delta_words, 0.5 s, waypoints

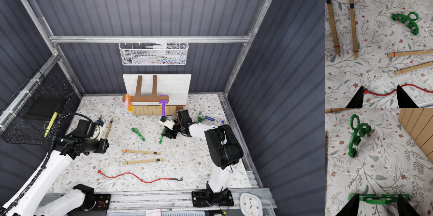R 11 821 499, -72 64 28, 37 0 93, 53. L -301 710 347, 12 89 44, 99 -5 -15, 44. Camera 891, 0 77 64, 100 0 0

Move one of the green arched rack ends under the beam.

R right 0 tipaway 0 close 53 L tipaway 0 open 1
